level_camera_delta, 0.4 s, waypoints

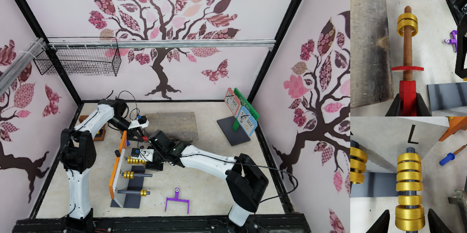R -127 757 370, -63 75 18, 5 -19 98, 53. L -164 756 491, 70 68 -22, -10 -20 -97, 20. Camera 889, 0 77 64, 100 0 0

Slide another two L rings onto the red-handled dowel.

R495499500501500500499 L500500500500500500480
